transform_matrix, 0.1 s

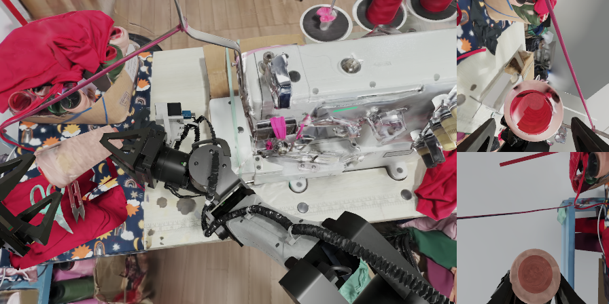R 327 240 219, 27 95 16, -4 17 -98, 38. L 257 319 244, 87 -35 -35, 39 5 92, 79. Camera 133 36 649, 40 2 -92, 2 -100 -1
right matrix: 0.962 -0.035 0.272 0.327 -0.262 0.173 0.949 0.240 -0.080 -0.984 0.158 0.219; gripper: 0.038
left matrix: 0.308 0.388 0.869 0.257 0.934 0.049 -0.353 0.319 -0.179 0.920 -0.348 0.244; gripper: 0.079

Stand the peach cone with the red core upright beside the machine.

right matrix: 0.961 -0.002 0.278 0.339 -0.277 0.087 0.957 0.223 -0.026 -0.996 0.083 0.204; gripper: 0.000
left matrix: 0.286 0.425 0.859 0.263 0.945 0.026 -0.327 0.325 -0.161 0.905 -0.394 0.244; gripper: 0.080
